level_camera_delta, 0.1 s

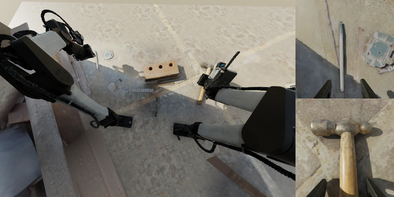R 358 551 250, 27 70 66, 92 0 -38, 59. L -427 486 411, -9 90 42, 97 -1 24, 43. Camera 565, -6 98 21, 100 6 0

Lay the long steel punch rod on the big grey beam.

R499506495497500500501 L495508502499499500499
